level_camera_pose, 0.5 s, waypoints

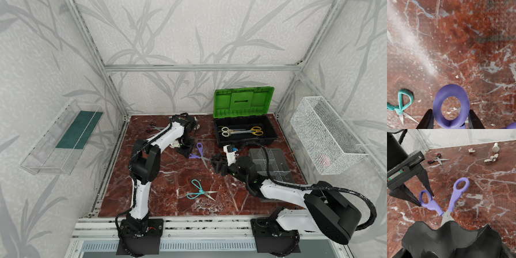R 112 738 397, -63 35 69, 77 36 52, 77. L -39 785 455, 15 99 -7, 41 1 91, 32. Camera 879, -1 77 63, 100 1 0
R528685349437535569577536552077 L490696364515599493541501591032

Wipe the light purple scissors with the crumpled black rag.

R513688363437540566577535553036 L490696364515599493541501591000
